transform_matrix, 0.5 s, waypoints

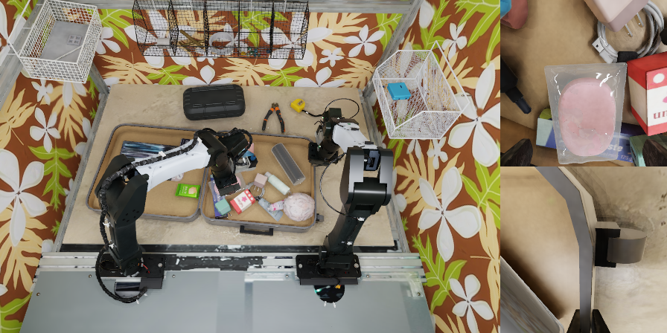R 354 -294 52, 7 15 -99, -8 -98 -15, 9. L 266 18 87, 9 -12 -99, -94 -35 -4, 90. Camera -150 -43 958, 47 -2 -88, 0 -100 2
right matrix: 0.994 -0.082 0.069 0.354 -0.092 -0.985 0.147 -0.294 0.055 -0.152 -0.987 0.052; gripper: 0.009
left matrix: 0.343 -0.935 0.088 0.266 -0.928 -0.352 -0.121 0.018 0.145 -0.040 -0.989 0.087; gripper: 0.090

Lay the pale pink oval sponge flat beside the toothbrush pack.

right matrix: 0.994 -0.081 0.069 0.354 -0.090 -0.985 0.146 -0.294 0.056 -0.152 -0.987 0.052; gripper: 0.005
left matrix: 0.355 -0.924 0.140 0.275 -0.917 -0.373 -0.143 0.012 0.185 -0.078 -0.980 0.049; gripper: 0.091
